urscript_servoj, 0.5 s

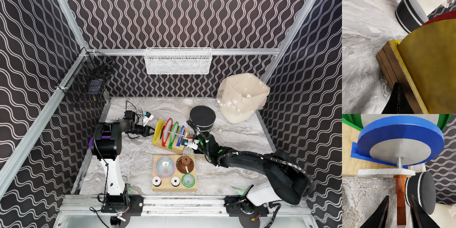R joints 43 85 37 11 13 -50, 319 -66 91, 73 36 -58, 67 -24 70, 35. L joints 1 117 67 -21 58 23, 395 167 48, 18 -84 -51, -62 -50 61, 0. Camera -130 56 870, 63 1 -77, 1 -100 -1
servoj([0.7522, 1.4921, 0.6496, 0.1984, 0.2317, -0.8735]) # right
rq_move(157) # right
servoj([0.0207, 2.0333, 1.1684, -0.3709, 1.0200, 0.3961]) # left
rq_move(255) # left

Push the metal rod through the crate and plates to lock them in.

servoj([0.7921, 1.4105, 0.6308, 0.1289, 0.2695, -0.8511]) # right
rq_move(154) # right
